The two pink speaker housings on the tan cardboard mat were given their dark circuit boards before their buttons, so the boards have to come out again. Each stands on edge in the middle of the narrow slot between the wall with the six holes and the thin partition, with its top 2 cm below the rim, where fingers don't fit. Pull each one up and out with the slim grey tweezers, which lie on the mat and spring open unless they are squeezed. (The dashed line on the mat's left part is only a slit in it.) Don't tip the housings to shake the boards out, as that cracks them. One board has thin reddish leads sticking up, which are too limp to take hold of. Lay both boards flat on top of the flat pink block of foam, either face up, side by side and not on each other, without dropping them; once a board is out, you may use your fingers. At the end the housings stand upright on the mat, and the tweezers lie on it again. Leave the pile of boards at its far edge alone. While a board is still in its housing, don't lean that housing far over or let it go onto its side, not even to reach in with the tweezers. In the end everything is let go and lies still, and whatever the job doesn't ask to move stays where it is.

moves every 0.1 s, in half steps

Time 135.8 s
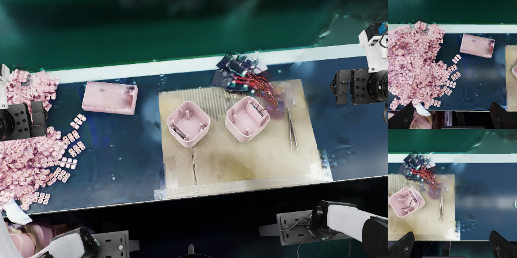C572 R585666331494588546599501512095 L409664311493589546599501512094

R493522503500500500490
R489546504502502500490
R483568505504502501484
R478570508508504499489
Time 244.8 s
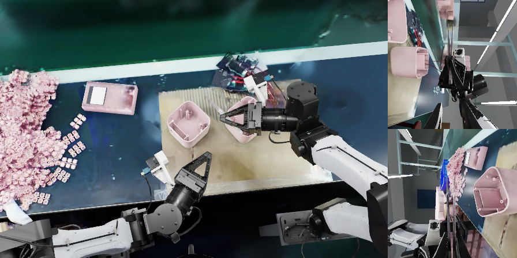C572 R515695321403524509525596512010 L507690296553507585502400507026

R541544462492478454500 L443558480484512560500
R547532459494476454500 L435566487480514568500
R540516466498478463500 L439554488484512560500
R544514467500478464500 L433536489484514556500
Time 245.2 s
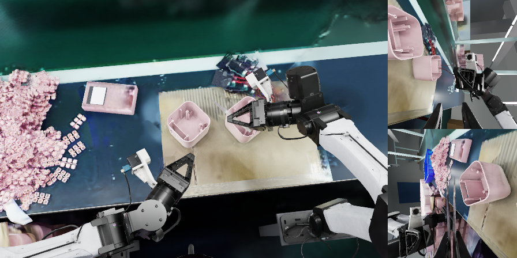C572 R520696320409541501541590516010 L496692296553522582521403513026

R551526464497478459500 L433534491481516562500
R550522470496482461500 L438522494483514554500
R552514470498480461500 L434510493483516552500
R556514469499480459500 L430518492483518554500
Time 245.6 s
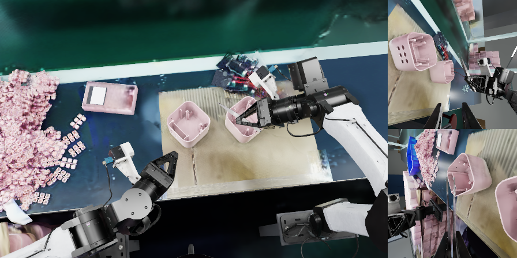C572 R526696319417556496554581521010 L486690297549537579540410517026

R553512473498480463500 L430518494483518552500
R556510471498480461500 L430508492483520550500
R558510471496480461500 L432504493481522550500
R555506473496480461500 L432500493482522548500
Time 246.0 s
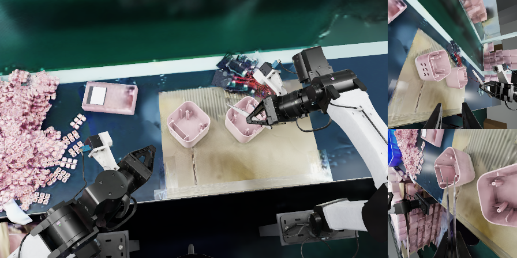C572 R533695320429570493565570529010 L472686299542549576556420521026

R557506473496480461500 L432496493480522545500
R559506474496480461500 L432496493480524545500
R559506474496482461500 L434494495480526543500
R559506475496482461500 L434492495480526543500
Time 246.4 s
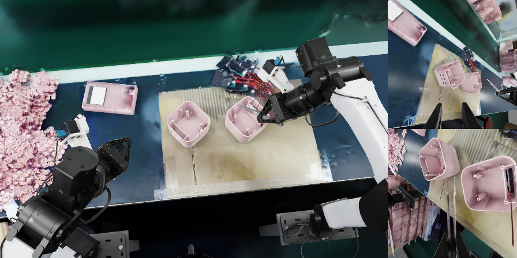C572 R540695320442581491574557537010 L458682302533561572570433525026

R557506475496482461500 L436492495479528543500
R557504477496482461500 L438488496479528541500
R554506479495482461500 L436486497479528539500
R552506478495480461500 L436484497480528537500
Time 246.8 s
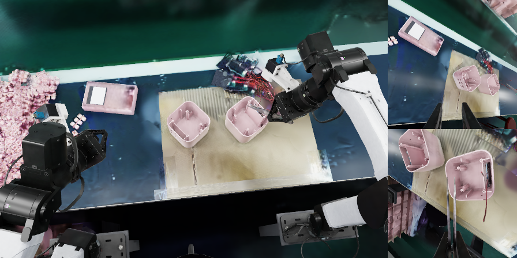C572 R546694321458590490579542544010 L445677305523572566582449526026

R550508480495482461500 L434482497482528535500
R546508479495480461500 L435480499482528535500
R542508479497480459500 L433482499482528535500
R540508480496480461500 L435480499482526535500
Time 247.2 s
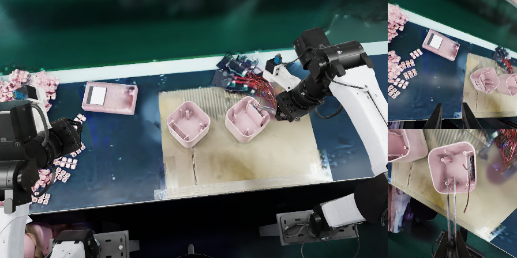C572 R551695322474596491582527551010 L432672308514580559591466524026

R538510482497482459500 L433478501482524535500
R535510486497482459500 L433480501482524533500
R531510487496482461500 L433484499482520533500
R527508484495486469500 L452494494483518526500
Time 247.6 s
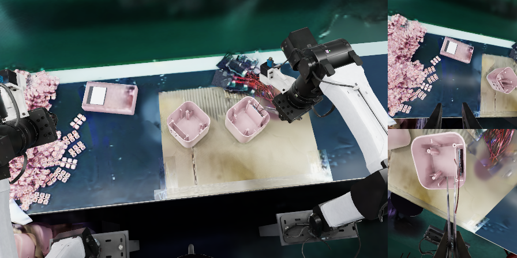C572 R554697323491599492581512558010 L421667311505584554596482520026

R525508486494490473500 L461496493484516522500
R521506485494490475500 L465496494484512520500
R517506485494490477500 L464494496487510518500
R515506484493492479500 L468496497489508516500
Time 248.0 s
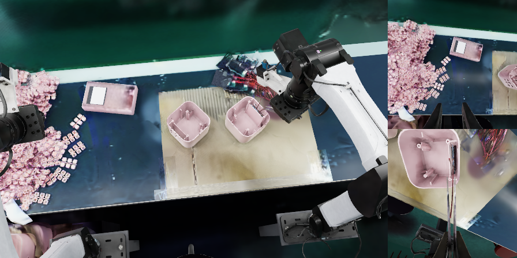C572 R555698323500600493579504561010 L415665311499586551598492516026

R515504482493494481500 L474500496490508512500
R515504484493496483500 L478500496490506510500
R513502484492496485500 L480500499490506509500
R513502482492496485500 L480500501490506509500
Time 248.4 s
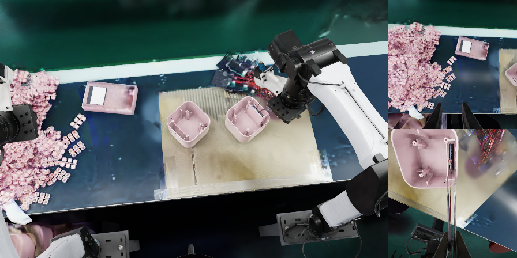C572 R556698324505600494577500564010 L412664311496587549599497514026

R511502482492496485500 L480500501490504509500
R511502482492498485500 L484502499491504507500
R511502482492498488500 L490502498493504505500
R514500480491500490500 L494504497493504503500
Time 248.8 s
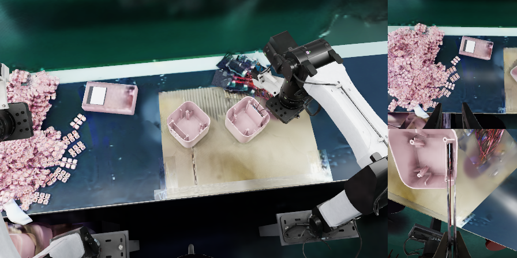C572 R555699324508600495576497565010 L409664311493587548599501513026

R514500480491500490500 L496504497494502501500
R512500480491500490500 L498504498
R512500480491500492500 L498504500
R509500481491500492500 L498504500
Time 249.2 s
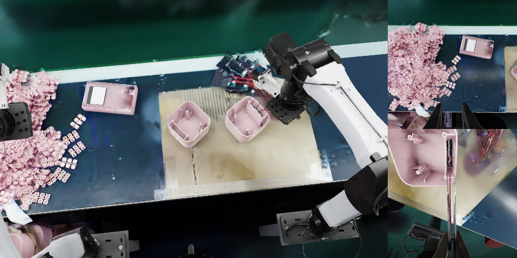C572 R556699323510599494576496565010 L409664311493588547599501512026

R509500485493500495500 L500504500
R504500490
R503500496
hold
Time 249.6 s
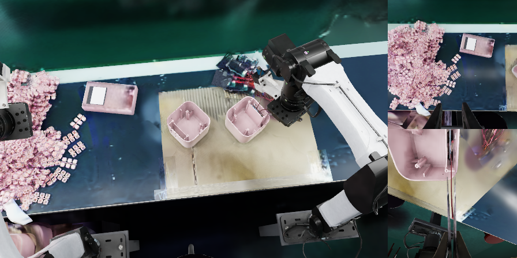C572 R557699321512599491576497565010 L409664311493589546599501512026

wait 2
R497502504
R495504505
R493510507
R488514510
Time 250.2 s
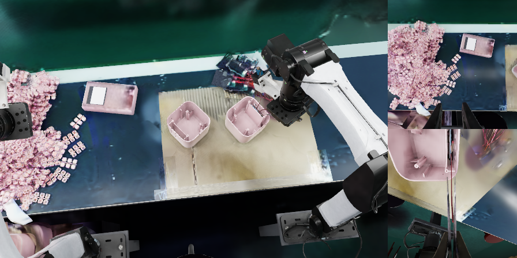C572 R557699322513599490576497565010 L409664311493589546599501512026

R486518512
R485522514
R485524516
R487524514
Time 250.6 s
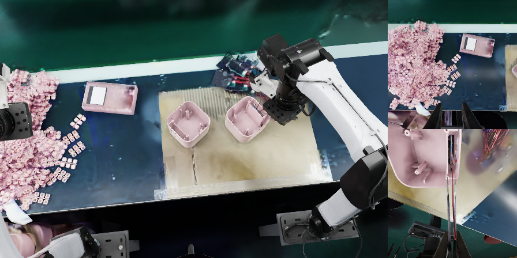C572 R555702323513599490576497565010 L409664311493589546599501512026

R490520510
R490520509
R492522509
R493520505
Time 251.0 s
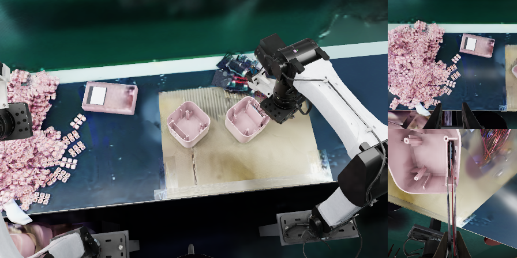C572 R554703325513599491576496565010 L409664311493589546599501512026

R495522507
R495522507
R495520505
R498516502
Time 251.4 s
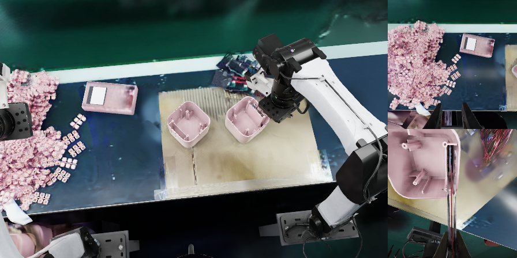C572 R554705326513599491576496565010 L409664311493589546599501512026

R498512500
R498512498
R498512498
R498510498
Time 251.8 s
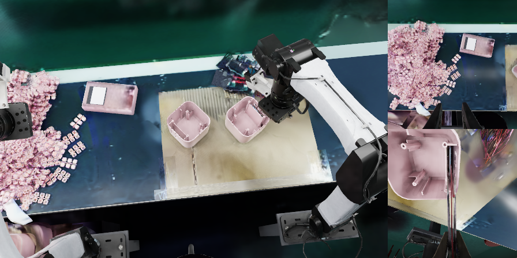C572 R554706326513599491576496565010 L409664311493589546599501512026

R498508500
R498504500
hold
hold
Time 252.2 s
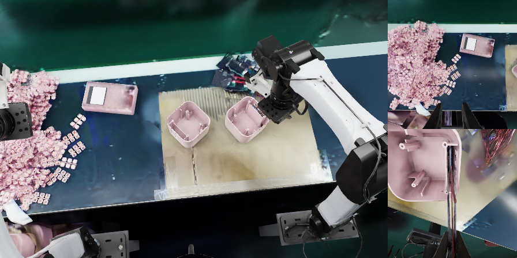C572 R553706326513599491576496565010 L409664311493589546599501512026

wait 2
R502498500
hold
R502500502
R501502504
R501504506
R499508508
R499510508
R497512508
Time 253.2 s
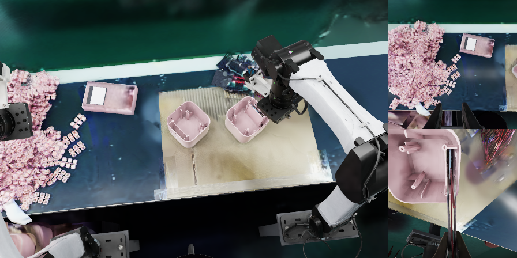C572 R553707327512599492576496565010 L409664311493589546599501512026

R497512508
R497512508
R497510506
R499506504
